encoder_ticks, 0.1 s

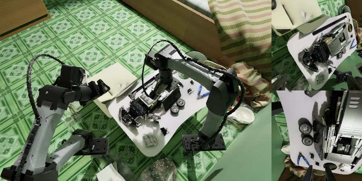R joints 42 102 93 -89 8 -91, 232 -122 430, -1 -20 -98, 73 67 -15, 21. L joints -16 48 62 -69 16 -39, 179 199 511, 45 -42 -79, 17 -82 54, 93. Camera -181 34 1121, 52 1 -86, -3 -100 -3
2525,3209,3102,1034,2141,1017,21,1870,2591,2753,1259,2235,1608,93

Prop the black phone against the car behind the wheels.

done
